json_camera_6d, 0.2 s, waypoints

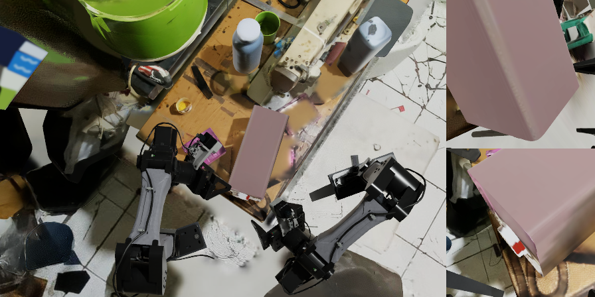R 122 176 1170, -55 -51 66, 81 -52 28, 92. L -14 81 1157, 80 18 57, 47 40 -79, 92. Camera 1301, 0 -19 -98
{"right": {"position": [0.122, 0.176, 1.170], "rotation": [-0.199, -0.684, -0.702, 0.810, -0.518, 0.275], "gripper": 0.092}, "left": {"position": [-0.014, 0.081, 1.157], "rotation": [0.370, -0.900, -0.230, 0.471, 0.395, -0.788], "gripper": 0.092}}

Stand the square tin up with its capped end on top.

{"right": {"position": [0.114, 0.173, 1.176], "rotation": [-0.203, -0.687, -0.697, 0.804, -0.524, 0.283], "gripper": 0.092}, "left": {"position": [-0.007, 0.080, 1.162], "rotation": [0.354, -0.908, -0.224, 0.481, 0.383, -0.789], "gripper": 0.092}}
